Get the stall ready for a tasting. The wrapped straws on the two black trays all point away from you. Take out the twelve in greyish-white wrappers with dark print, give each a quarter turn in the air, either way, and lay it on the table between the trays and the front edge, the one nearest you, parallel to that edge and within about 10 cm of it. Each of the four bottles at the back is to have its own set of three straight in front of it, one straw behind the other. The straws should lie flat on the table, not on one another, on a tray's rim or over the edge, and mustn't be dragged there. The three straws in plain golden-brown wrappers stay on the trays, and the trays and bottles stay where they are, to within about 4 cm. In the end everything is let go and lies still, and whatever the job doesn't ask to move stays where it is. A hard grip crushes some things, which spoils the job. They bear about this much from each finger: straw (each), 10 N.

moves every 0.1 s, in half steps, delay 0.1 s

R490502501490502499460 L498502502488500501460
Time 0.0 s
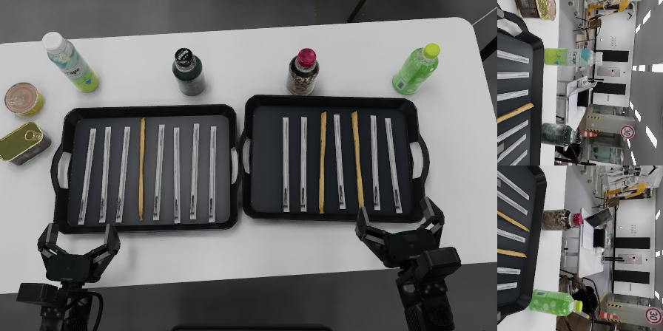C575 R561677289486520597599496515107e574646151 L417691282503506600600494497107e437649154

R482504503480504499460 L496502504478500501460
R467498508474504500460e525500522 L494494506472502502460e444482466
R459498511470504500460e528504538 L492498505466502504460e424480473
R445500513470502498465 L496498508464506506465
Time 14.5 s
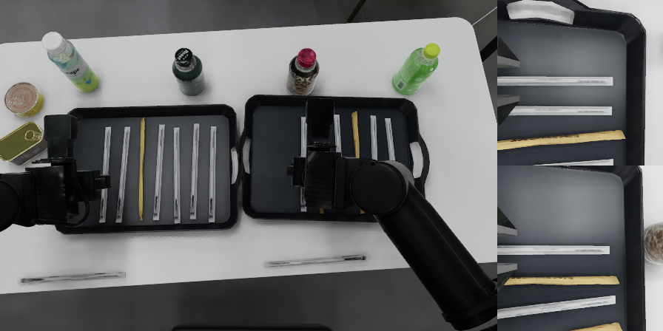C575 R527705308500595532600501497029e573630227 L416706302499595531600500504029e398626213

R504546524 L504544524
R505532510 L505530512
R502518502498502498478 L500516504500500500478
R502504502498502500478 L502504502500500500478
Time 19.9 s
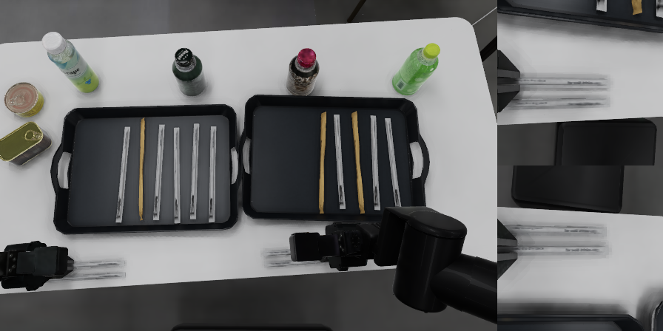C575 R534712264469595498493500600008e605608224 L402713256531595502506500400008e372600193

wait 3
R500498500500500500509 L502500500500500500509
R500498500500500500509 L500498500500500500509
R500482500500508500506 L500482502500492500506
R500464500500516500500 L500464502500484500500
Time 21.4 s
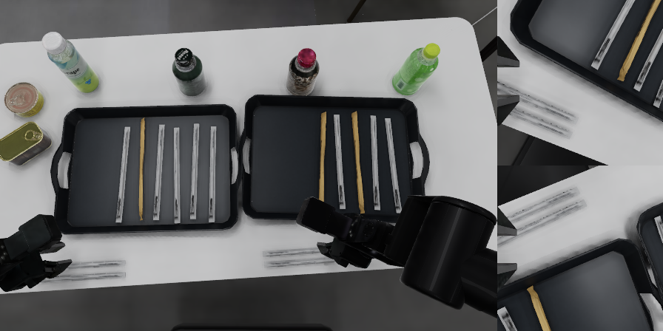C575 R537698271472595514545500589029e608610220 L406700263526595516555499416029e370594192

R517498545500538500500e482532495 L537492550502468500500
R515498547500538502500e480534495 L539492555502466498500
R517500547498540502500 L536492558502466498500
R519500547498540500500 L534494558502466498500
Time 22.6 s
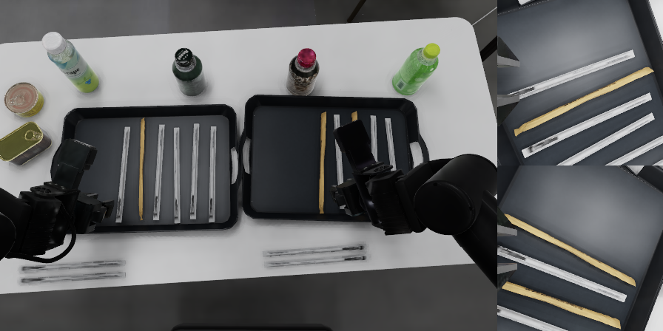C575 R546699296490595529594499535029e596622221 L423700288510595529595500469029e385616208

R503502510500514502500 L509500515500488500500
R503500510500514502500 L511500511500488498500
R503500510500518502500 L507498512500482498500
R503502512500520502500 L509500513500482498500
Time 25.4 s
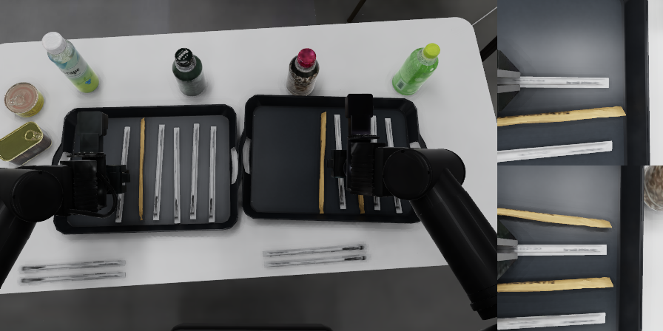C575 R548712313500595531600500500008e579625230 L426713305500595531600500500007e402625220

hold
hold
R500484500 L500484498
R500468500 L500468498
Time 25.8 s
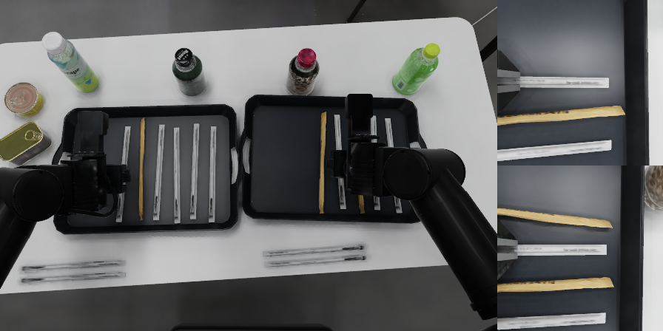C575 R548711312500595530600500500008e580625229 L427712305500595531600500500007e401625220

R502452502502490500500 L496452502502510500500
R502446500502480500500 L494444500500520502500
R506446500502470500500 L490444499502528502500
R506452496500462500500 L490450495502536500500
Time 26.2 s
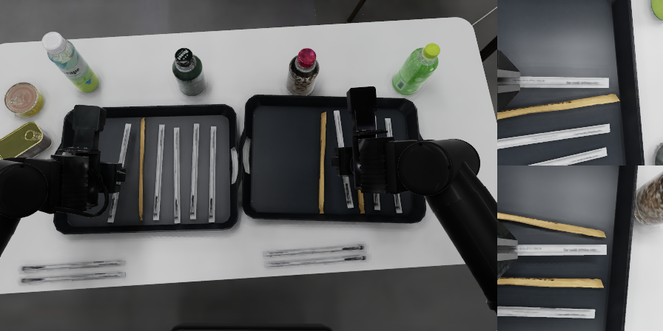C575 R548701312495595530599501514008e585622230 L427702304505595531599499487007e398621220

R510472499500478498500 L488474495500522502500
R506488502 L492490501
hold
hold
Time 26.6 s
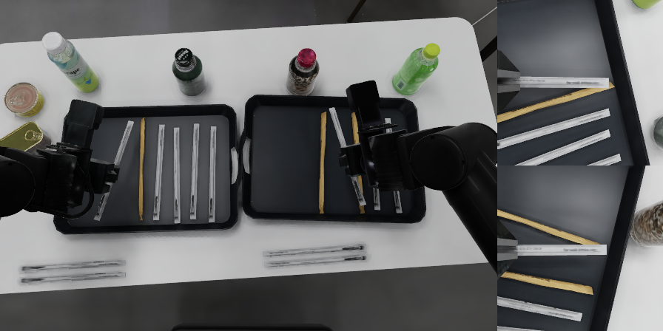C575 R549698311493595530597500523008e588618231 L426698304507595530597500477007e394617220

hold
R506502492500484500500 L494500494500516500500
R511502487500468500500 L493500490500530500500
R527498478502462498500 L483498481502534502500
R534498466502460498500 L480498473502534502500
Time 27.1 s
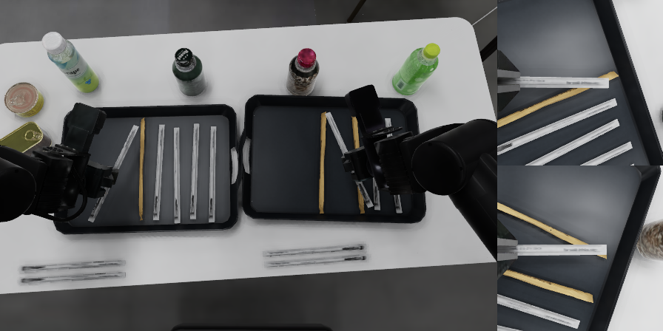C575 R551698308486595528591501541008e593615229 L425699302513595529592499460007e391614219

R545500455500462498500 L472500460500532502500
R545500451500466498500 L471500458500530502500
R532500466502478498500 L478500471500520502500
R532500464500478500500 L478500469500518502500
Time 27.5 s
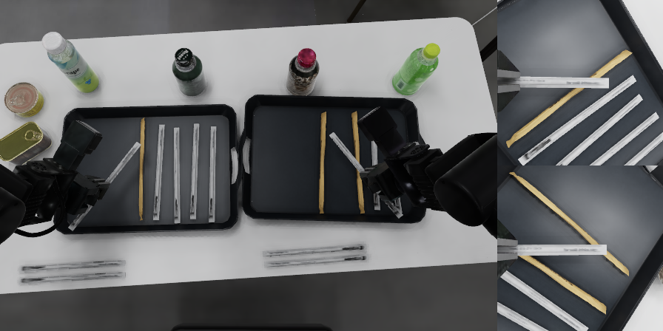C575 R560698299481595525580500560008e605609223 L420699294518595525582500443007e384608214

R539498454500472500500 L476498462500524500500
R547500455500476498500 L470500462500522502500
R539500452500476500500 L472500462500520502500
R543500451502474500500 L475500458500522500500
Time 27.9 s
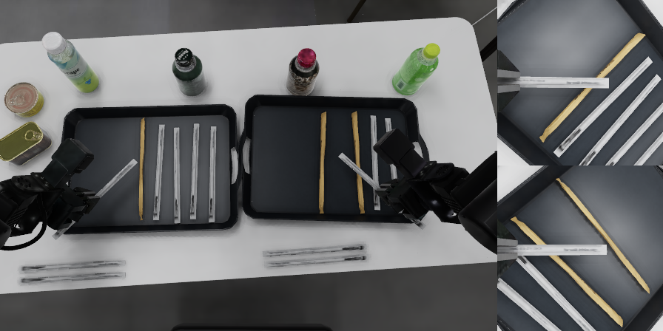C575 R568698290476595520567501575008e613604216 L416698287522595522571500430007e379604209

R547502451500476500500 L473502458500522500500
R545502449500474500500 L471504454500522502500
R545500447500472500500 L471504452500524502500
R543502449500476500500 L473504454498522500500
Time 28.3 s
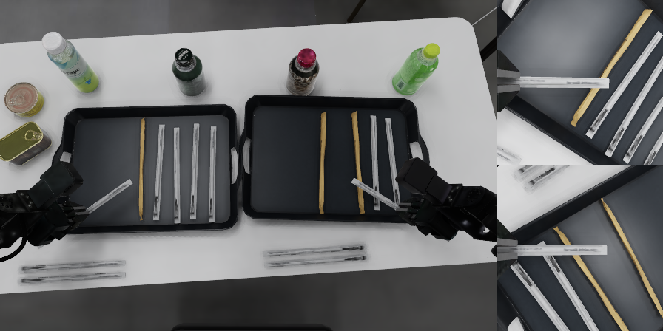C575 R578698280473595516551500586008e621599207 L411698279525595519557501418007e374599202

R543502449500476498500 L473504454498522500500
R546504445498470500500 L473502454500526502500
R539504454498476500500 L476504460498520502500
R543508457500474498500 L476508462498524500500
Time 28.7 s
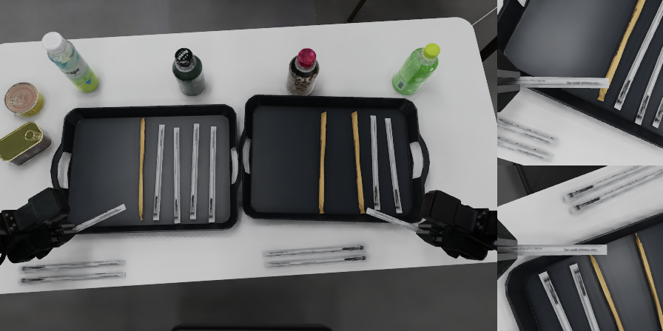C575 R587698270471595511534500594008e625594199 L407699271528595514543500410007e371595197

R543508453500466500500 L474510460500532500500
R543518455498464500500 L470518460498532502500
R534524464498464500500 L478524467498532502500
R519534479498470498500 L487534481500526500500
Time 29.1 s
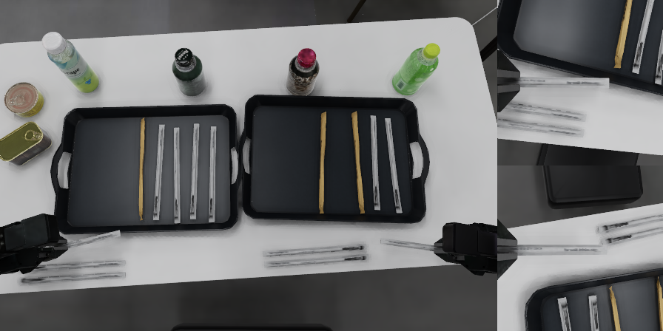C575 R594701262468595503507500600008e626594196 L402701264530595507519501402007e371595195

R511538491498476498500 L497540492498520500500
R500534494500480500500 L500536494498516500500
R504524496500490500500 L502522498500510500500
R502520498 L498520496
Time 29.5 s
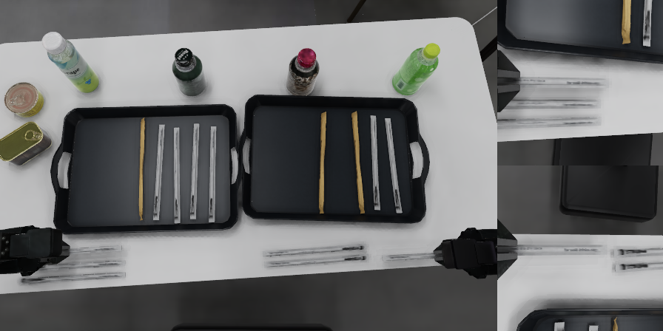C575 R595707261469595498494500600008e625597199 L402707263530595503507501400007e372598197

R502518500 L502518498
R500518498 L502518498
R500516498 L502518500
R500516500 L500518498
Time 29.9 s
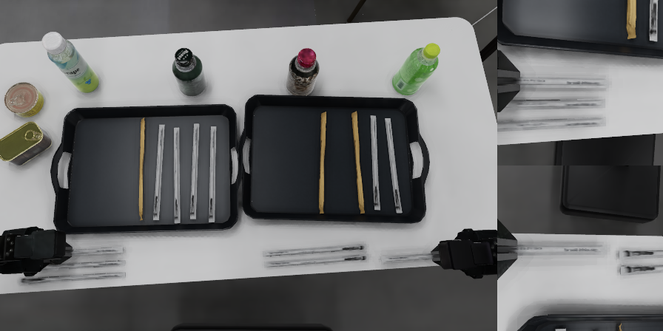C575 R595710261469595498494500600008e624599200 L402711263530595503507500400007e373600198

R500516500e494518500 L500516498
R500514500e496516498 L500514498
R498506498 L502508500
L502504500
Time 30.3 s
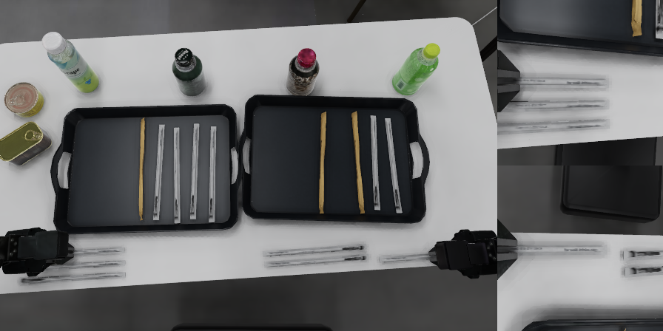C575 R595713261469595498494500600008e623601200 L402713263530595502507500400007e374601198

hold
hold
hold
R500500500500498500509 L500500500500500500509
R500500500500498500509 L500500500500500500509
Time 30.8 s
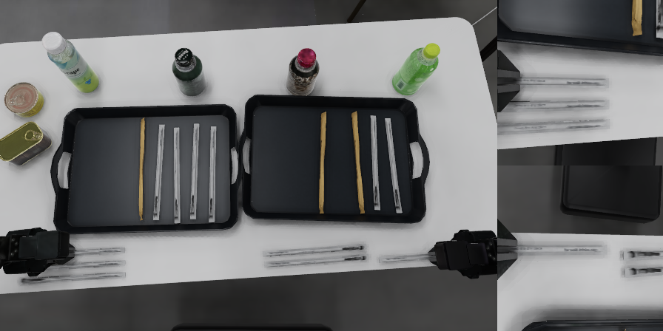C575 R595713261469595498493500600010e623600199 L402713263530595502507500400009e373601198

R502482500500508500506 L500482500500492500507
R500464502500516500500 L500464500500486500500
R498448506500528500500 L500444504502476500500
R493438510502536500500 L501434508502468500500
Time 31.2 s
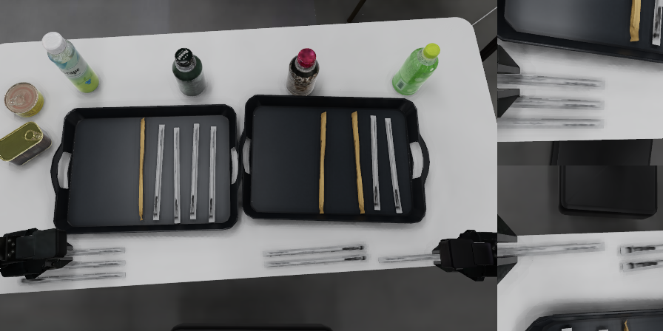C575 R596707261469595501506501600015e625597197 L402708262530595505518500402016e372598196

R487448515502538500515 L513444515502466498514
R483460521502536500515 L521458521502466500514
R476478529502536502510 L532476526500468500509
R476490537502538500500 L540488533502466498500
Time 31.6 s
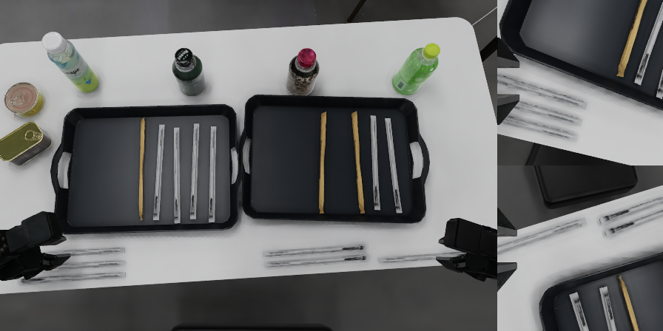C575 R593699264471595510535500594030e627593195 L405700265527595513543500410029e370594195

R467496542500536500500 L552494537502466498500
R461496546502536502500 L556494538500468500500
R463496552502538500500 L563492544502468498500
R463496554500536500500 L565490548502468498500
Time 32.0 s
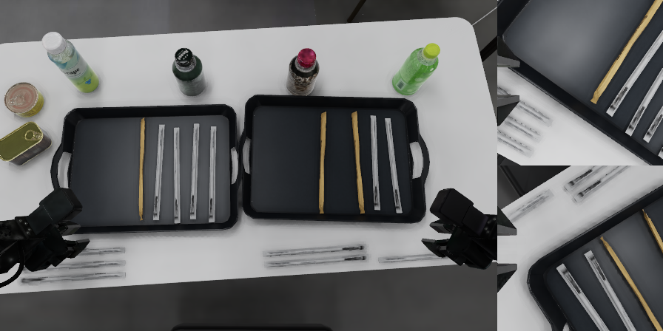C575 R587699272476595518560500580030e624596200 L415700272523595520566500425029e374599200

R462494558502536500500 L563494546502468498500
R464496558502538500500 L563494548502468498500
R478498537502522500500 L540498529500482498500
R478500535502522500500e479532519 L542498529500480498500e531542518
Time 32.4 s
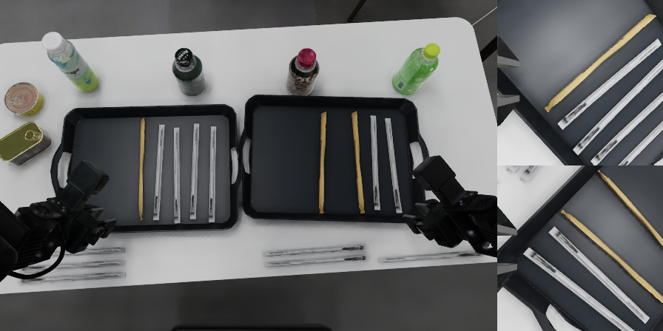C575 R579698283480595524577500564030e619602207 L427699280519595525579500439029e380607207

R473502542500534500500e468542526 L548500535500468500500e543554525
R472500532500520504500 L547500525500482496500
R482502531500522502500 L537502524500482498500
R480504537500532500500 L538502530500472500500
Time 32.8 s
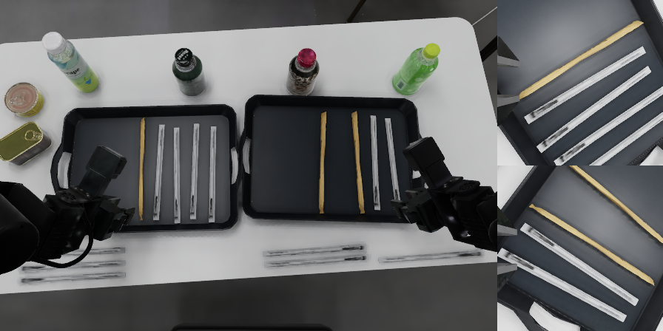C575 R576699289486595527588499547030e615608211 L433699286513595528589501455029e386615211

R476502529500522502500 L539500520500480496500
R485502523500520500500 L529502518500482498500
R487502523500524498500 L525502522500478500500
R483502521500522502500 L533500518500480498500
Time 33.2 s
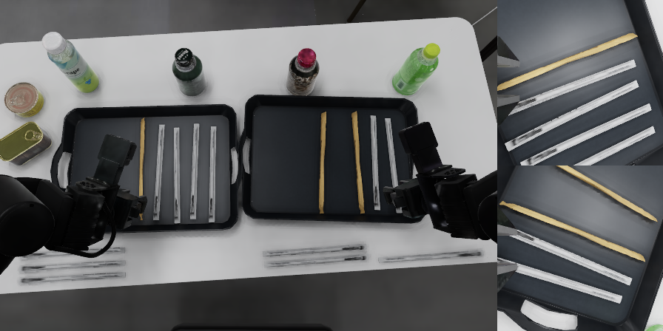C575 R571699295491595530595499531030e610612215 L440700290509595530595501470030e392620214

R491502513500514502500 L519500511500488498500
R493502514500516500500 L515500509500488498500
R491502513500518500500 L511500511500484498500
R489502511500518502500 L517500509500484498500
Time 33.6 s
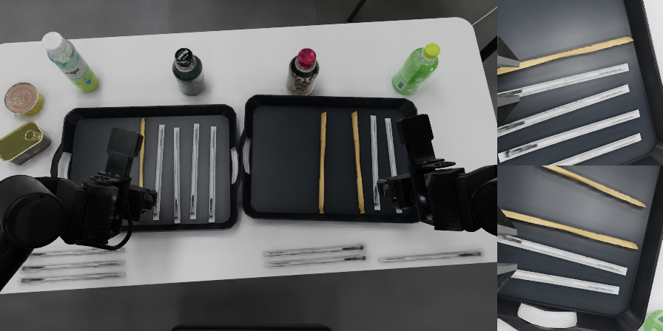C575 R569699298494595531598500520030e607615217 L444700293506595531598500480030e396623215

R493502512500516500500 L513500509500486500500
R493502510500512500500 L514500507500490498500
R494502508500522502500 L510500507500480498500
R495502510500534500500 L510500507500470500500
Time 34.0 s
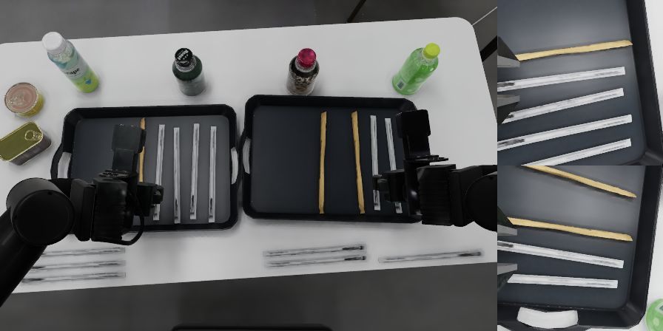C575 R568699300498595531600500506030e604618217 L445700294502595532600501492030e399626215

R496504504500522500500 L510502503498482498500
R496504500500506502500 L506502498
hold
hold
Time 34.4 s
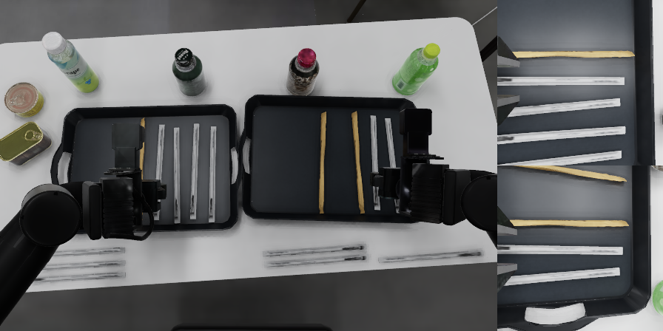C575 R568700300501595531600500497030e602620218 L447700294500595531600500500030e401628216

hold
R502512528 L500510528
R502524556 L500524556
R499516542 L501514544
R500526532500502500500 L504524534
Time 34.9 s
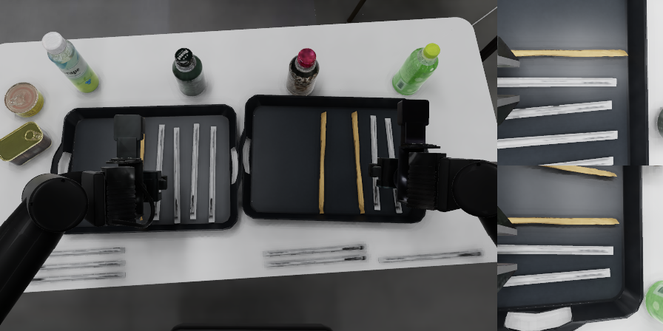C575 R568703307501595531600501497030e597620222 L446704301500595531600500500030e405627220

R504548534 L502546538
R500546524 L502544524
R501532510 L501530512
R502516504500502498478 L502516504500498500478
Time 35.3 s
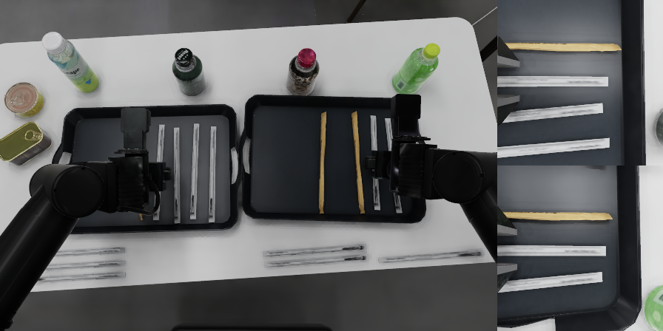C575 R568711312501595531600501496030e591621227 L446712306500595531600500500030e410627224

R500504502500502498478 L502504500500498500478
R500500502500500500486 L502498502500500500487
L500500500
hold
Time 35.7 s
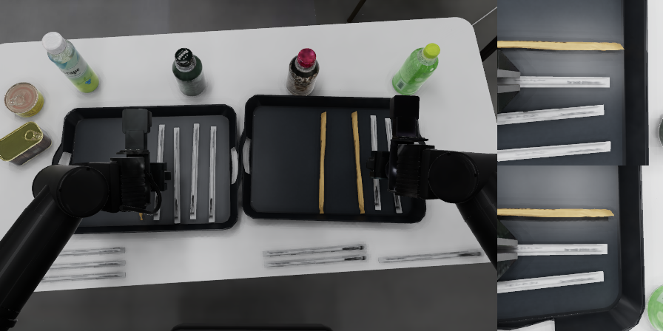C575 R568712312501595531600501495008e590621227 L446713306500595531600500501008e411627224

hold
hold
R500484500 L502484502
R500468500 L502468500
R500450502502490500500 L498450504502510500500
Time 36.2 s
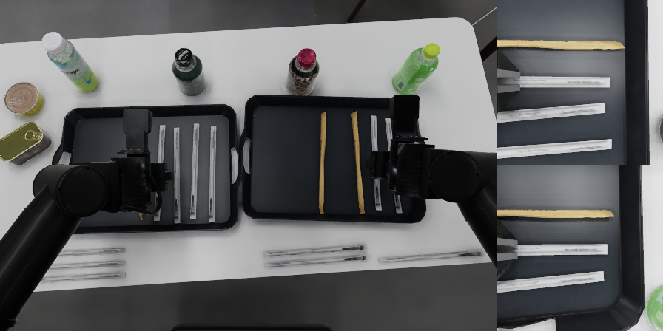C575 R568709312501595531600500496008e592620227 L447710306500595530600500501008e410626224

R500442502502480500500 L496442502502520500500
R502444498502470500500 L498442500502530500500
R506452492500462500500 L500450494502536500500
R506474494500478500500 L496472498502522502500
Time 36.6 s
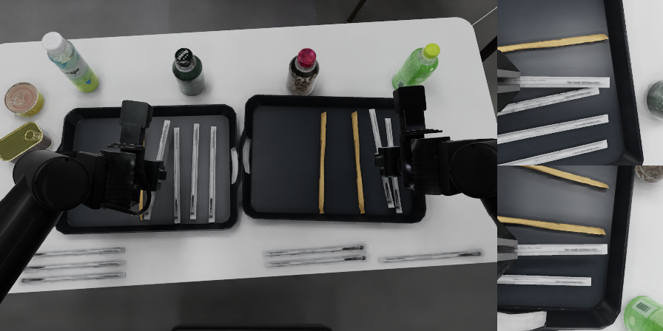C575 R569699310494595530599501517008e597615227 L448700304507595530598499480008e405623225

R502490500 L496490502502506502500
hold
hold
hold
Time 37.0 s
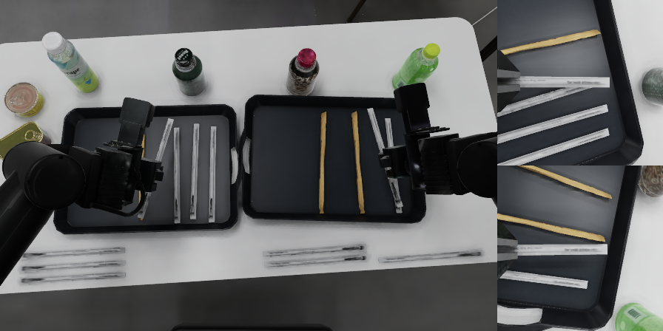C575 R569698310494595531598500519008e599613227 L447698305507595530597500477008e403620226

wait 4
R502500496500482500500 L500500494500514500500
R507500490500466500500 L505500488500530500500
R515498479500462498500 L508498476500534502500
R520498469500460498500 L512496467500534502500
R527498458500460498500 L517498453500536500500
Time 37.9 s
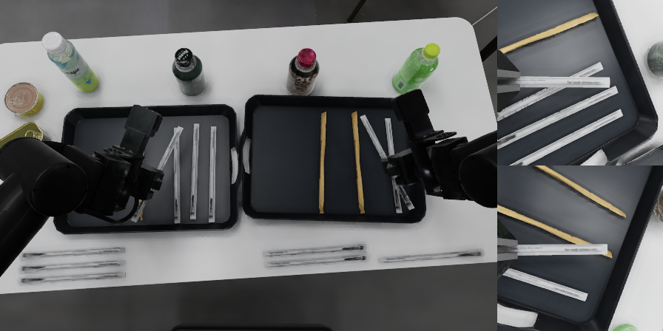C575 R571698306485595528590501544008e604609224 L449699299514595527589500455008e400618225

R529498452500462498500 L520498445502534500500
R532500444500462498500 L522500437500534500500
R534500440500462500500 L524502431498534500500
R522502461500476500500 L515502455500520502500
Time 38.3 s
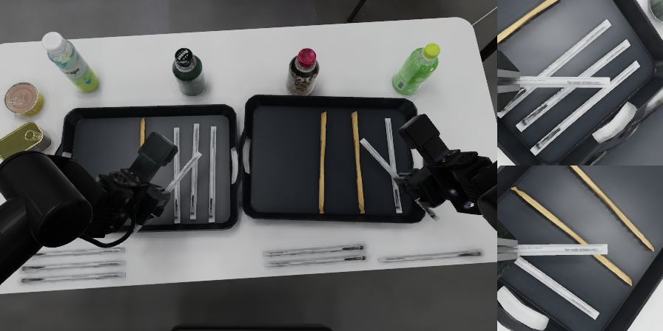C575 R578698295478595523573500568008e613603217 L454699287521595523576500434008e394615222

R522502461500478498500 L515500457500520500500
R523498451500468500500 L520500441500528500500
R527500460498478500500 L517502451500522500500
R525500459498476500500 L519500453500522500500
